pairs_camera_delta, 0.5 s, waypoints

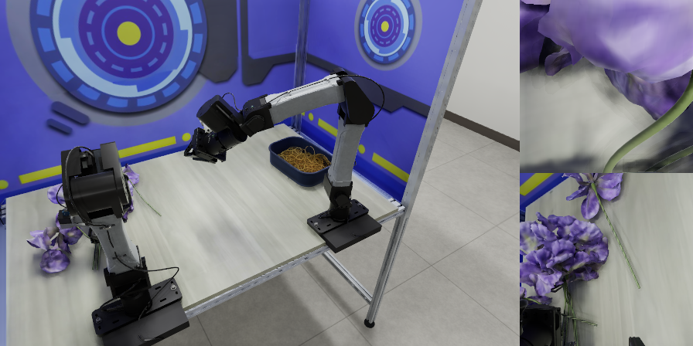R -191 -51 988, -73 27 62, 68 29 68, 29. L -464 181 999, -59 60 55, -20 -76 61, 22. Camera 765, 0 -82 -58

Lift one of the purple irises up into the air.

R: position x=+0 y=+0 z=+0 rotation rx=+0.0 ry=+0.0 rz=-0.1 grip=-1 | L: position x=-2 y=+2 z=-1 rotation rx=-0.2 ry=+0.4 rz=-0.7 grip=-1
